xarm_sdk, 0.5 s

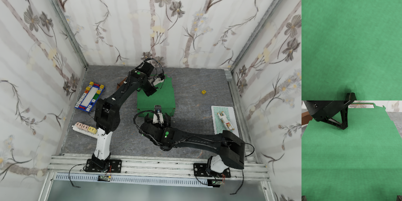R 251 12 171, 89 5 -44, 6 -100 0, 94. L 428 43 140, 23 -36 -90, -85 -53 0, 0. Camera -122 33 974, 50 2 -86, 4 -100 0
right.set_servo_cartesian([251.1, 12.1, 170.5, 179.7, -63.6, 3.7])
right.set_gripper_position(845)
left.set_servo_cartesian([428.1, 43.5, 140.2, -179.9, -25.4, -58.1])
left.set_gripper_position(0)

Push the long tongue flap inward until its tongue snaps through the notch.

right.set_servo_cartesian([250.6, 14.1, 154.2, 177.8, -62.8, 5.6])
right.set_gripper_position(841)
left.set_servo_cartesian([415.2, 52.6, 114.7, -182.0, -21.0, -57.4])
